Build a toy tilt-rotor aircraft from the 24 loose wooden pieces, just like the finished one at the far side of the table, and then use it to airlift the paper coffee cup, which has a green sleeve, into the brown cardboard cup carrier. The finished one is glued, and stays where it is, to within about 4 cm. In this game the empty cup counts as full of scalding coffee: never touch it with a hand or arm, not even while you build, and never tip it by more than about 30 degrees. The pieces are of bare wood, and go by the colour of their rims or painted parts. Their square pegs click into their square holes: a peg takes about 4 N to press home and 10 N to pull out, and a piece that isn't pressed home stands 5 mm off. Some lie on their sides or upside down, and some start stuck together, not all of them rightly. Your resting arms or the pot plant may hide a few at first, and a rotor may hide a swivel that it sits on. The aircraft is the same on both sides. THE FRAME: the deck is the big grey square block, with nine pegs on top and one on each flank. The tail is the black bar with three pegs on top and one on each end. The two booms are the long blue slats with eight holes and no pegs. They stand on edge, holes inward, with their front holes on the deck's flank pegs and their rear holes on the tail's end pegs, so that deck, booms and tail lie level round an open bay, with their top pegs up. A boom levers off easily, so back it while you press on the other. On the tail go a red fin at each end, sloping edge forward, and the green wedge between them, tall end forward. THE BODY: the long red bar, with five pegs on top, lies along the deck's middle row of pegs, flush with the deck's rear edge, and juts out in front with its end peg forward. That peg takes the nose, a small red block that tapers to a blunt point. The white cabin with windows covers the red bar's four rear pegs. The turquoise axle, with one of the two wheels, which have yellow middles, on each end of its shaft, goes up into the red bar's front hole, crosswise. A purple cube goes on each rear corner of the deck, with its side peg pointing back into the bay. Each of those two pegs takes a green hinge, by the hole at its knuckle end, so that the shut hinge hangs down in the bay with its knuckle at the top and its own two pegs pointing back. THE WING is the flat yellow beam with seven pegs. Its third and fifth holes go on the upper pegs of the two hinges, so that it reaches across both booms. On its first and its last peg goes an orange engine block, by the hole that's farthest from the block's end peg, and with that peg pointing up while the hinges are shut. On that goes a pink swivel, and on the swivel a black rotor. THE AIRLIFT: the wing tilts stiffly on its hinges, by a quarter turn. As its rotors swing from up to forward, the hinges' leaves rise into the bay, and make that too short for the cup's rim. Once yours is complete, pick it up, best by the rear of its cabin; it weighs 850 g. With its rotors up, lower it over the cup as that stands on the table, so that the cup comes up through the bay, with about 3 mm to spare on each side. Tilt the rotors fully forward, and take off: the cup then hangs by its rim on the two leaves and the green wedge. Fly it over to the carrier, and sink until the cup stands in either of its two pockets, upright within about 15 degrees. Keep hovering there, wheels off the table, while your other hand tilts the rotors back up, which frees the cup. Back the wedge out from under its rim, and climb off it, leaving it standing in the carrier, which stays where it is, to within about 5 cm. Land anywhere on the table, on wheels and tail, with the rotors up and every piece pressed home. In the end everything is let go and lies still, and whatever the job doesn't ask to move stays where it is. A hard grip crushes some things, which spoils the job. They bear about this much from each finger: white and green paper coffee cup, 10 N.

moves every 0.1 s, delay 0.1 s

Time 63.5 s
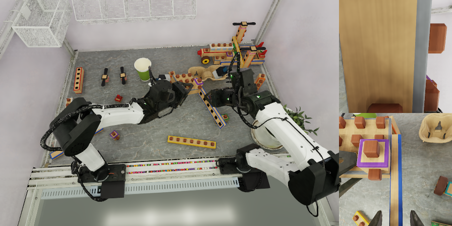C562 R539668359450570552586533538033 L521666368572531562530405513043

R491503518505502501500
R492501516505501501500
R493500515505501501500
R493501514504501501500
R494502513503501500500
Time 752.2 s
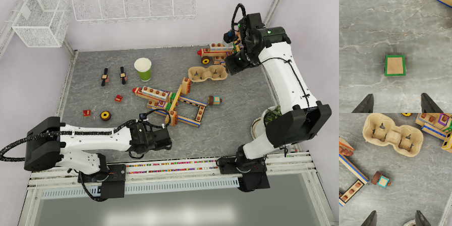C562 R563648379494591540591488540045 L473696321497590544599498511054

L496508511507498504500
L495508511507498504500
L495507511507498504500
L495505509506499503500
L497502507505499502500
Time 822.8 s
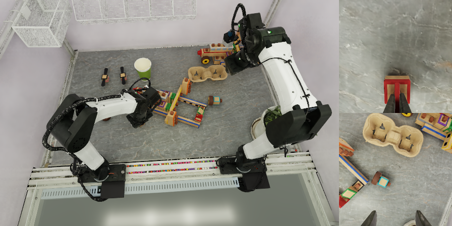C562 R563648379494591540591488540045 L461706348485597519580500561008

L499499500500500500513
hold
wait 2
R486504504499499501494 L501491498
R472508508497498501494 L503484496
R466511511497498502500 L504479495
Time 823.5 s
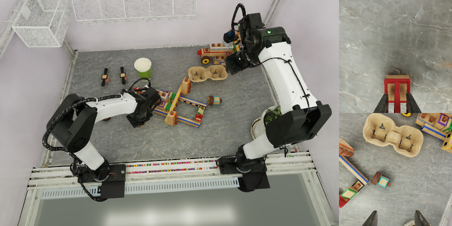C562 R560648379493592539590489541040 L461706347484597518579501561021

R461512512497498502492 L501469501501497498500
R461512511498499502492 L498462504502495497500
R458509512499500502500 L494458506501493496500
R468505511 L493467504500493497500
R469507510500501502500 L485471506500490496500
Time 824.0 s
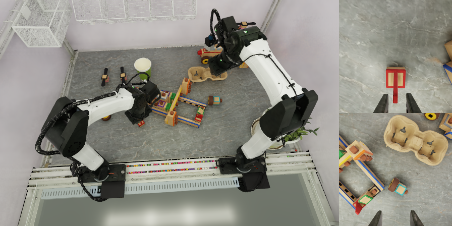C562 R543655381489594533588494547033 L460694349486597519576498565021

R467508508500501502500 L480474508500488496500
R458510507499500502500 L476470513501486494500
R466508506 L484473512502489494500
R467509504499501501500 L483472510502490494500
R466510502499501501500 L481472508502489494500
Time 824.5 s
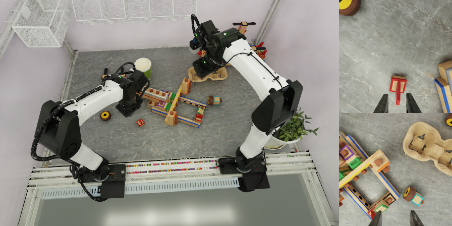C562 R530659381487595530587496549033 L452687353488598517564494577021

R458511501 L476469511502486493500
R466510501500500501500 L482473509503489494500
R467511499499500501500 L482472507503490494500
R466510498 L480472504503489494500
R459512497500500501500 L474467507504487493500
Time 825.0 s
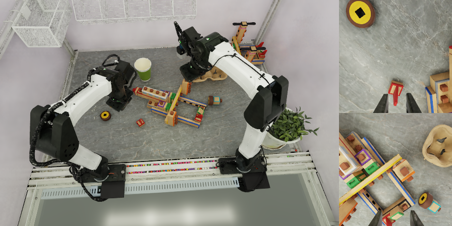C562 R517664378486595527585498552033 L442680356491598517549489586021

R465511497 L480471505504490494500
R467512495499501500500 L481471503504490494500
R467512494500501500500 L479472500504489494500
R461513491500501500500 L473467501505487494500
R468512492 L480471501505490495500
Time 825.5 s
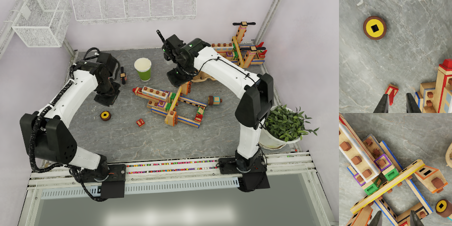C562 R504668374485596525584499555033 L432673358493598519535485593021

R469513491499501500500 L481471499505490495500
R469513490500501500500 L479471497505489495500
R464515487500501500500 L473467496506486494500
R469512488 L480471496506490495500
R470513487500500500500 L483472494506491495500
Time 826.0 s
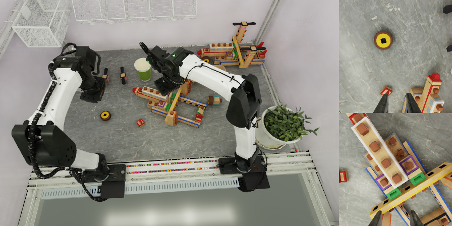C562 R492674367485596522582500557033 L422664357494597522518479596021

R470514487 L483473492506491496500
R466516483500501500500 L479470492506489496500
R471514485 L484474494506491497500
R472515484500500499500 L493480496505495497500
R473515483 L500488498504499498500
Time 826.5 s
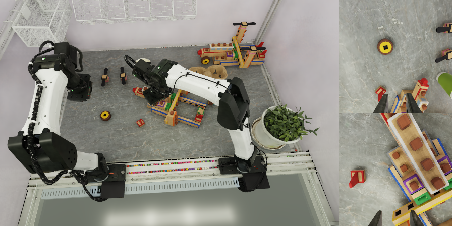C562 R481679359485597520581501559033 L416658354495597525506476597021

R468517479500500499500 L502490499503500498500
R474514481 L501490500504500499500
R475516481 L500490500504500499500
R479516483501501499500 L500489501504500500500
R478516484 L500490501504500500500
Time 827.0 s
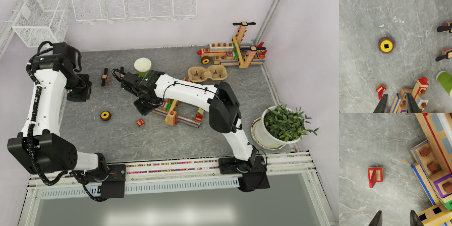C562 R472685350485597518580501561033 L416657354496596526505474596021

R479516483 L500493501
R483513487501501499500 L500497500
R488512494
R491512499
R493513500
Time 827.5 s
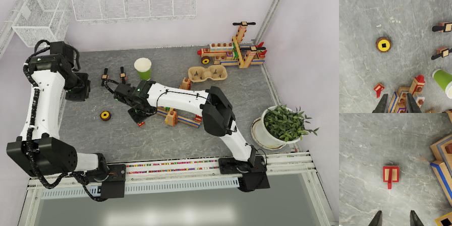C562 R467689345485597518579501561033 L416656354496596528505472596021

R493514500
R494515498
R495516497
R495517497
R497516497
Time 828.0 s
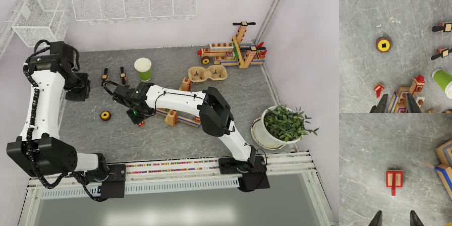C562 R465691345483597519580502560033 L416655354496596528505472596021

R499515498500500497500
R501513498500500497500
R502512498500500497500
R502512498500500497500
R503512497500500496500
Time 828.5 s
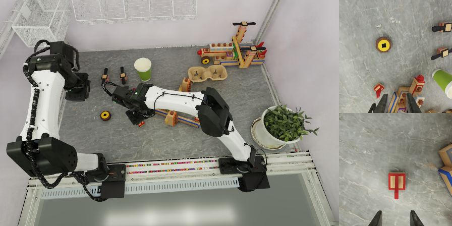C562 R464692345483597519580502560033 L416655354496596528505472596021

R503511497500500496500
R502508498
R502504498
R502501499
R502499500
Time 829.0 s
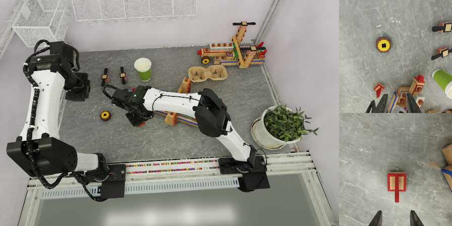C562 R464695344486597519580500561033 L416655354496596528505472596021

R502499500
R502499499
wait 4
R499504502
R499510505499500501500
R497514506
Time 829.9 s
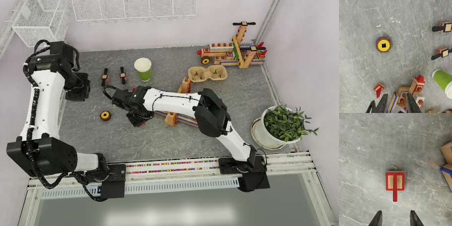C562 R465695344487597519580499560033 L416655354496596528505472596021

R496517507
R493518507
R493519507
R493515506
R495513506
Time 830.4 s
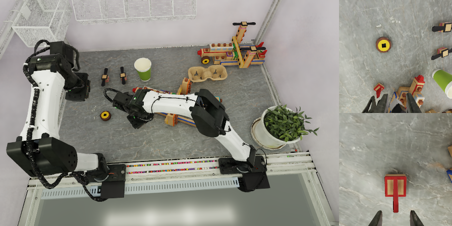C562 R464701344488597518580499560033 L416655354496596528505472596021

R495511506
R495512507
R495511507
R496512507
R497512507
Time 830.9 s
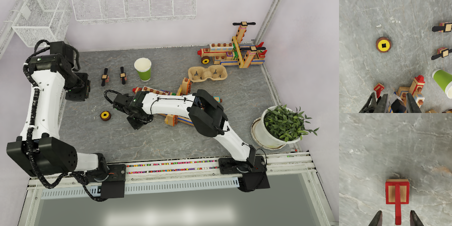C562 R464704345487597519580499560033 L416655354496596528505472596021

R497509507
R498507506
R498506506
R498505506
R498504506
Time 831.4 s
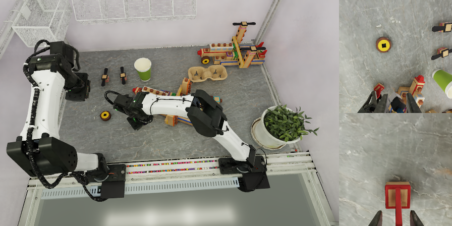C562 R463705345487597519580499560033 L416655354496596528505472596021

R498504506
R498504505
R498503502
R498501500
R498499499
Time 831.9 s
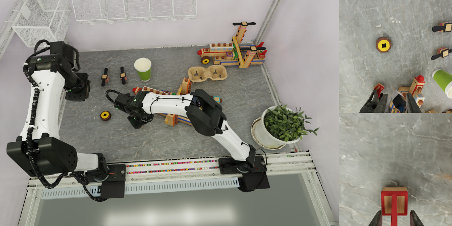C562 R463706347486597518580500560033 L416655354496596528505472596021

R499498499
hold
hold
R499499499500500500467
R499498498500499500467
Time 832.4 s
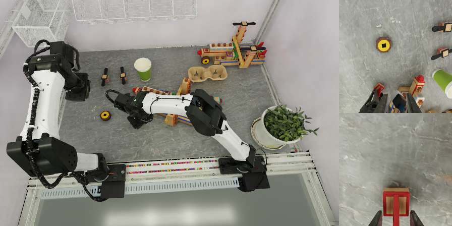C562 R463706347486597518579500561011 L416655354496596528505472596021

R499498498500500500489
R499499498
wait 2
R500489500
R500479500
R508461508500499499496
R514445516500497500496
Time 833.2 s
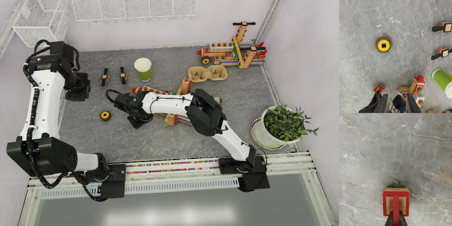C562 R463704346487598517579500561005 L416655354496596528505472596021

R527436522499495499495
R539430527499493499495
R544434525499492499495
R543441519500491500495
R540451514500490500495
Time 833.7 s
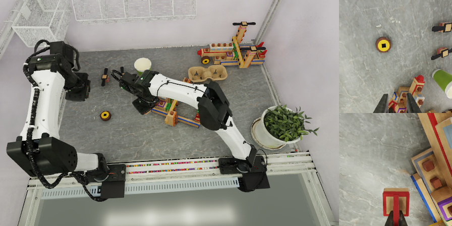C562 R476686359489598515575499566005 L416655354496596528505472596021

R528464506500491500495
R531472505499491500495
R535475506499491500495
R542474508499490500495
R534474508500493501495
